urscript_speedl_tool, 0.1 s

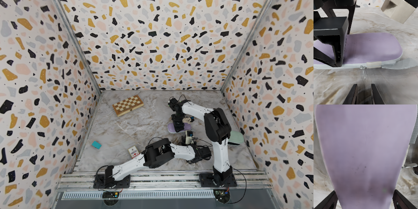R 155 831 490, -3 100 -1, 15 -1 -99, 78. L 208 852 415, -13 36 92, 99 3 13, 19. Camera 870, 1 77 64, 100 -1 0

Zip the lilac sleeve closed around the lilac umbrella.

speedl(in_tool([0.000, 0.000, 0.000, 0.00, 0.00, 0.00]), a=5) # right
rq_move(153) # right
speedl(in_tool([0.003, 0.000, 0.012, -0.03, 0.01, 0.01]), a=5) # left
rq_move(205) # left
